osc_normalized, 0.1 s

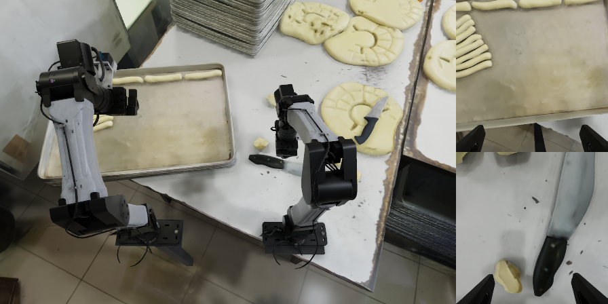R 278 -207 89, 6 -6 -100, -100 1 -6, 77. L 274 274 316, 47 0 -88, 1 -100 1, 94. Camera -174 -36 925, 46 2 -89, 1 -100 -1

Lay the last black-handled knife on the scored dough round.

[-0.015, 0.029, -0.012, 0.004, 0.010, -0.021, -0.63, 0.000, 0.000, 0.000, 0.000, 0.000, 0.000, -1.00]
